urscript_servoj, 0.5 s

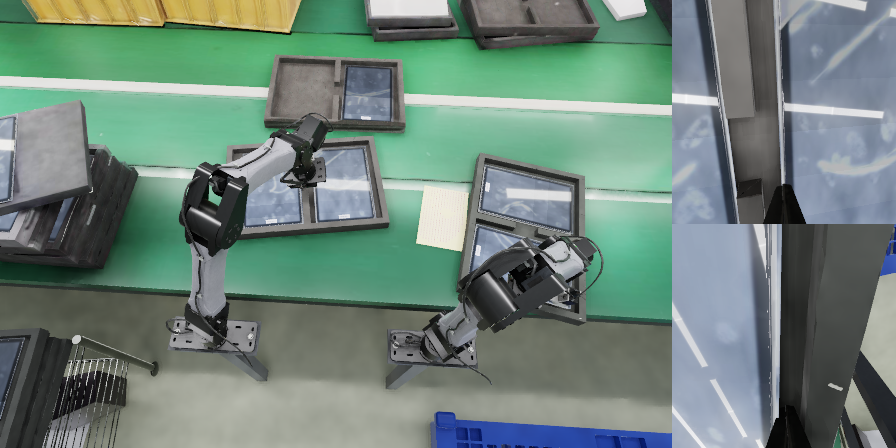R joints -58 88 50 -51 -2 44, 138 -459 28, 5 1 -100, -98 21 -5, 0. L joints -26 116 90 -45 0 -34, 414 59 62, 29 -13 -95, 10 -98 16, 0. Camera -195 -30 963, 47 2 -88, 6 -100 1
servoj([-1.0118, 1.5278, 0.8648, -0.8828, -0.0361, 0.7732]) # right
rq_move(255) # right
servoj([-0.4579, 2.0295, 1.5757, -0.7896, -0.0004, -0.5884]) # left
rq_move(255) # left

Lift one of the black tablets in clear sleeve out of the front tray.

servoj([-0.5068, 2.1142, 1.5004, -0.6366, -0.2731, -0.6318]) # left
